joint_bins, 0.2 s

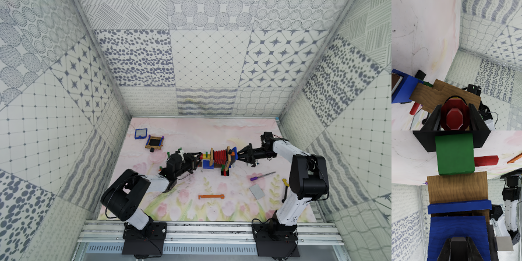R joints -2 106 69 -53 -69 94, 332 -155 143, 3 93 -36, -100 6 7, 16. L joints -31 91 28 48 16 -100, 334 48 135, 64 -72 -25, 37 1 93, 32. Camera -95 65 906, 62 1 -78, 1 -100 0

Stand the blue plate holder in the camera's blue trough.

129 124 121 138 130 131 0 128 128 128 128 128 128 0
